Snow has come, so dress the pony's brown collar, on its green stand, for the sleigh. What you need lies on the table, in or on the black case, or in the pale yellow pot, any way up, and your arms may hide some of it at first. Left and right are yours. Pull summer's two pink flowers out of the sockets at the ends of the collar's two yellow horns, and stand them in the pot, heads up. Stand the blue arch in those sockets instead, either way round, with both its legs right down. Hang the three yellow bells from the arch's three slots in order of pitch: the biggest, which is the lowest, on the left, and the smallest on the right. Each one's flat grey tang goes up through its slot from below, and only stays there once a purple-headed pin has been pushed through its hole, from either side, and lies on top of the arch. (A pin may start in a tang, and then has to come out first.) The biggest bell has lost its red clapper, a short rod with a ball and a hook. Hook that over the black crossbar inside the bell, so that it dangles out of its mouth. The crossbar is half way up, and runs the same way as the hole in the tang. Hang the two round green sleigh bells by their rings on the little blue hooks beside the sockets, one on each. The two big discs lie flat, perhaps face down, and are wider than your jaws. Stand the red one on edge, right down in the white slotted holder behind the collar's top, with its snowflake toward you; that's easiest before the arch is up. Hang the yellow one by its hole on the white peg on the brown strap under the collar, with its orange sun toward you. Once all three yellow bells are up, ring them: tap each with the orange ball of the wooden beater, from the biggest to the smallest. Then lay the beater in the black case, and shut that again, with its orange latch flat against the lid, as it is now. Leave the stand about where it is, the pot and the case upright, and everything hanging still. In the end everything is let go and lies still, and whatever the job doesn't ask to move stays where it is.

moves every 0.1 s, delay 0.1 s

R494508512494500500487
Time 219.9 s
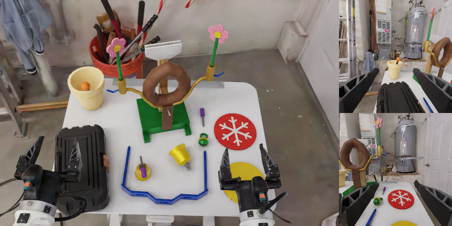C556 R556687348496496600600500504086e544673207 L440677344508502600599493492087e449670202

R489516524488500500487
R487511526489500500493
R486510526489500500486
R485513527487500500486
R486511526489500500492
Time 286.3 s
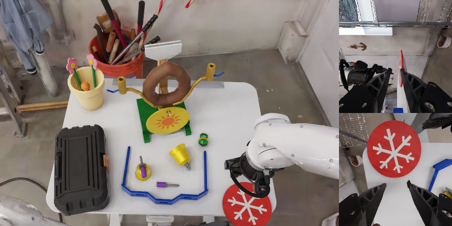C556 R561714336500599511400500500050e608602284 L547717304592500539501600498027e426669287

L504506497501501500500
L504506496501501500500
L504507496502501501500
L502504497
L500502498
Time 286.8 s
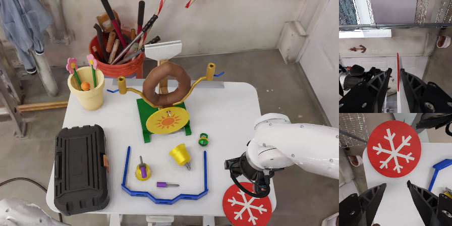C556 R561714336500599511400500500050e608602284 L549720303593500538500600500027e429670286

hold
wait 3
L511501504
L521502508
L526501511499500500500
L524503512
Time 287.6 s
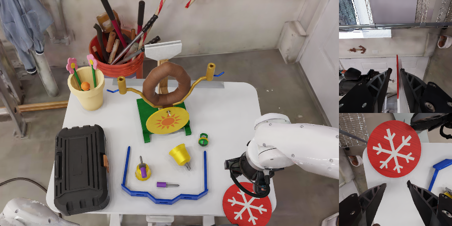C556 R561714336500599511400500500050e608602284 L556721305593500537500600500027e433671287

L514501507
L503501503
L499502501499500501473
L500501501499500500473
L500500501500500500486
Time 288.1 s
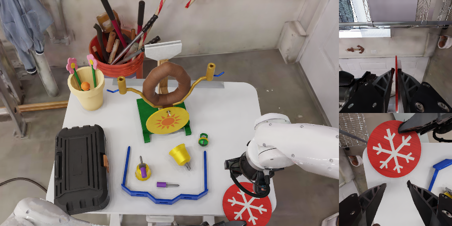C556 R561714336500599511400500500050e608602284 L559721307593500537500600499004e437671287

hold
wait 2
L500488501
L500475501
L500467500
L501466499
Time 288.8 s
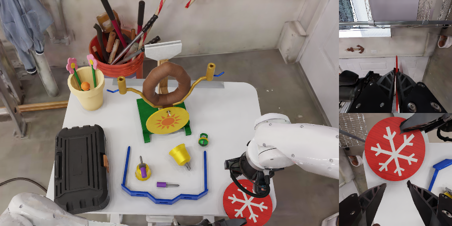C556 R561714336500599511400500500050e608602284 L559714307593502538498600499004e434670289

L501479499
L502489500e496501498
L501494501e498502497
L501494502
L501495502
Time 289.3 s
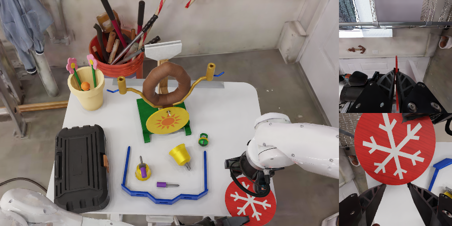C556 R561714336500599511400500501050e608602284 L559710307593502537498600499004e432668291

L501495502
L501495502
L501496502
L501496501
L501497501
L501497501
L500497501
L500498501
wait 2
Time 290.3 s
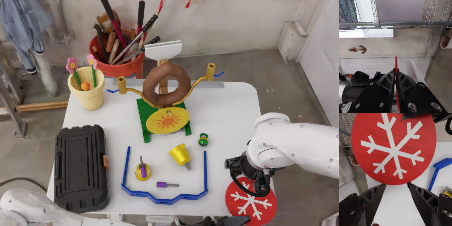C556 R561714336500599511400500501051e608602285 L559709307593501537499600499005e432668291

hold
R500495508
R501490518
R503480523
R506472524 L499506496
R517472524504498496495 L499506495
R527476522505495493495 L499506495
